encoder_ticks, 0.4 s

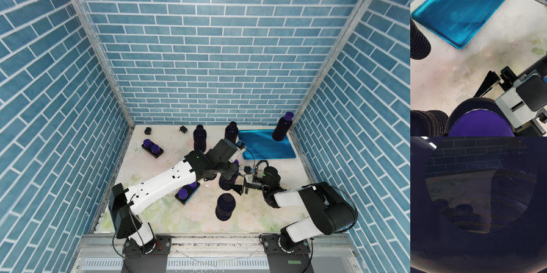R joints 19 88 18 58 -54 -11, 256 -71 130, 27 95 -13, 96 -28 -1, 74. L joints -56 92 90 -44 -5 -4, 256 -58 261, 44 -54 -71, -78 -63 0, 45. Camera -115 70 882, 65 -2 -76, -1 -100 2
2266,3048,2249,2703,1436,1924,74,1405,3094,3071,1550,1993,2006,45

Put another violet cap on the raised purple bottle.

2265,3048,2251,2703,1434,1925,35,1405,3096,3091,1528,1989,2002,58
